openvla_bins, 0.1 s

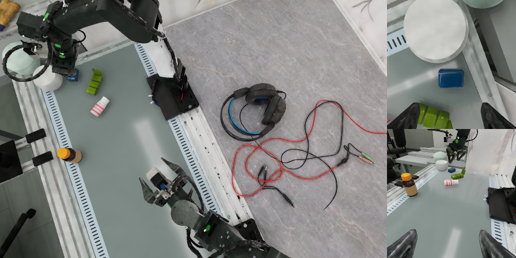R -117 122 730, -67 -63 40, 72 -67 16, 81. L -437 -223 872, -33 24 91, -2 -97 25, 75. Camera 876, 0 -25 -97

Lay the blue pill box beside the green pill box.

128 128 128 128 128 128 212 125 130 136 128 128 128 195
